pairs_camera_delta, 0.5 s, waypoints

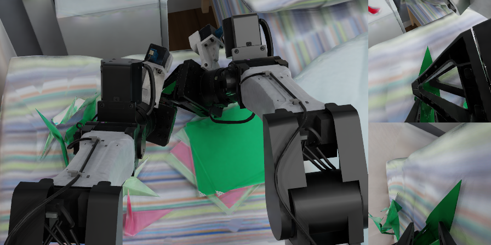R -30 -48 924, -75 8 65, 63 36 69, 33. L -44 -26 908, 26 -22 94, 93 32 -19, 19. Camera 810, 0 -48 -87

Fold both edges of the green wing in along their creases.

R: position x=+1 y=+10 z=+2 rotation rx=-2.0 ry=+0.4 rz=-0.3 grip=+1 | L: position x=-1 y=+6 z=-1 grip=-2
